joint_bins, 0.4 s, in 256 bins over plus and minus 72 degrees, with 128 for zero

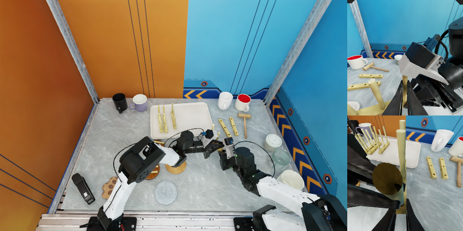R joints 22 66 18 17 2 1, 304 -187 85, 80 29 -53, 34 -94 1, 18. L joints -46 127 67 60 38 -1, 311 -174 148, 10 -100 1, -100 -10 1, 8. Camera -129 51 874, 65 0 -76, 0 -100 0

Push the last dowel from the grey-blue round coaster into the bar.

128 128 128 129 128 128 0 129 126 130 125 129 129 0
